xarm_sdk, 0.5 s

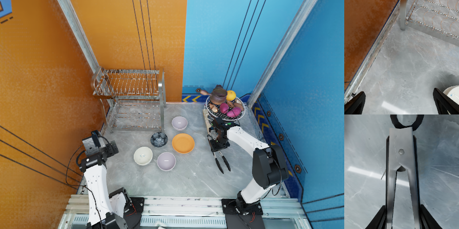R 295 -208 73, 4 3 -100, 31 -95 -1, 43. L 234 424 181, 59 28 -76, 42 -91 0, 94. Camera -115 45 912, 63 2 -77, 2 -100 -1
right.set_servo_cartesian([295.4, -208.0, 72.6, -179.3, -2.9, 18.0])
right.set_gripper_position(381)
left.set_servo_cartesian([234.2, 423.6, 180.8, -179.7, -40.6, 24.8])
left.set_gripper_position(844)

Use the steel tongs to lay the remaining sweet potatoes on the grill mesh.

right.set_servo_cartesian([282.7, -210.8, 26.2, -179.6, 2.1, 17.7])
right.set_gripper_position(406)
left.set_servo_cartesian([234.1, 423.4, 180.6, -179.7, -40.6, 24.9])
left.set_gripper_position(848)
